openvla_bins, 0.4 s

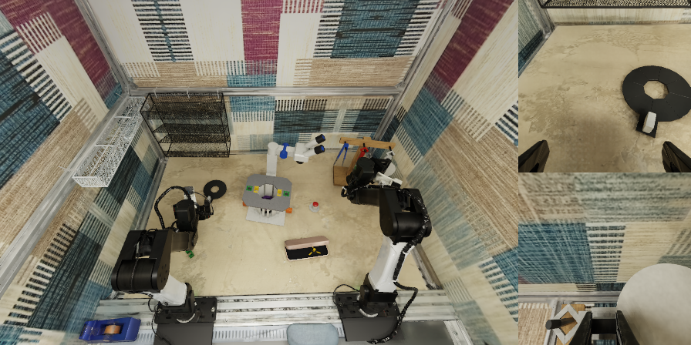R 522 -38 895, 87 -39 30, 1 63 78, 20. L -279 131 933, -18 -38 91, 98 -7 16, 93. Camera 884, -1 -63 -77

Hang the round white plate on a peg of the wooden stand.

129 128 128 129 129 130 28 128 128 128 128 128 128 255
